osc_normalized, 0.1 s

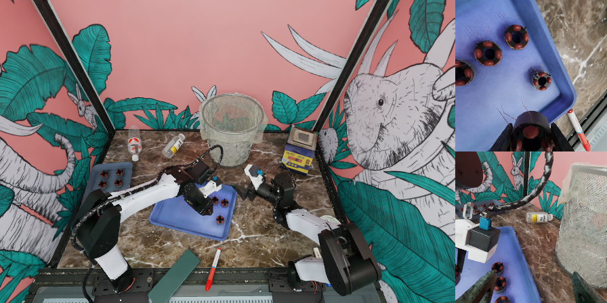R 324 -103 188, 59 79 -15, 80 -59 6, 79. L 229 23 100, -5 -36 -93, -66 -68 30, 35. Camera -125 -23 900, 63 -4 -77, -1 -100 4

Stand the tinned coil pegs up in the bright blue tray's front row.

[0.000, 0.000, 0.000, 0.000, 0.000, 0.000, -0.76, -0.010, 0.002, -0.044, 0.046, -0.042, -0.043, 0.51]
